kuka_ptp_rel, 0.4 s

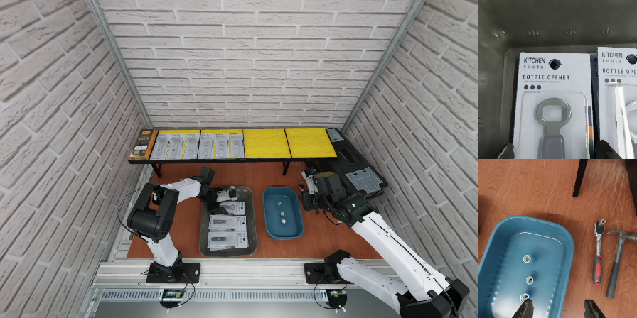R joints 26 54 50 -47 7 7, 248 -208 197, 61 16 -78, 27 -96 1, 42. L joints -18 100 51 -29 34 66, 272 116 36, -1 -59 -81, -100 0 1, 60. Camera -124 61 886, 63 -1 -78, 0 -100 1

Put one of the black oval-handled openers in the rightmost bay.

R: GRIP(42.5)
L: PTP_REL {A1 -0.01, A2 0.44, A3 0.52, A4 -0.61, A5 0.12, A6 0.06}
L: GRIP(55.0)
